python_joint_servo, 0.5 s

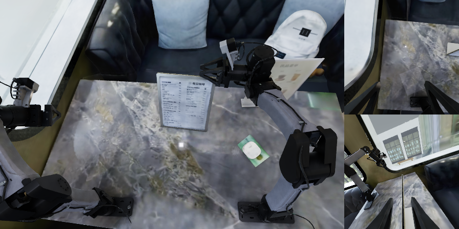R joints 10 108 85 21 -73 15, 442 -66 315, 12 99 0, 94 -11 -31, 38. L joints 41 90 110 -88 19 37, 276 479 293, 46 -3 -89, 0 -100 3, 92. Camera 5 -5 847, 44 7 -89, 3 -100 -6
right.servo_j([0.173, 1.892, 1.488, 0.361, -1.280, 0.257])
right.gripper.move(0.038)
left.servo_j([0.712, 1.578, 1.915, -1.542, 0.336, 0.643])
left.gripper.move(0.092)

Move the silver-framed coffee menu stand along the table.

right.servo_j([0.197, 1.901, 1.363, 0.487, -1.257, 0.261])
right.gripper.move(0.026)
